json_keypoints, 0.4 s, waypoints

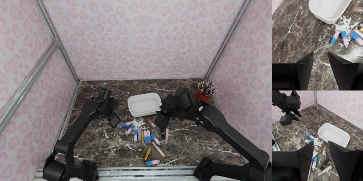R 240 -66 303, 50 57 -65, 75 -66 1, 32. L 298 203 174, 38 -14 -91, -71 -68 -19, 32. Camera -112 56 884, 64 -1 -77, -2 -100 0
{"right": {"points": [180.0, -133.8, 381.5, 220.8, -48.8, 302.8, 259.9, -83.1, 303.2]}, "left": {"points": [251.8, 219.3, 283.5, 279.2, 185.1, 168.8, 316.1, 220.7, 178.8]}}

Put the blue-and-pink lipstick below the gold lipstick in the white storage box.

{"right": {"points": [179.8, -133.7, 381.3, 220.6, -48.6, 302.6, 260.0, -83.4, 303.0]}, "left": {"points": [268.8, 283.3, 247.5, 280.9, 263.8, 126.9, 316.5, 300.3, 135.7]}}
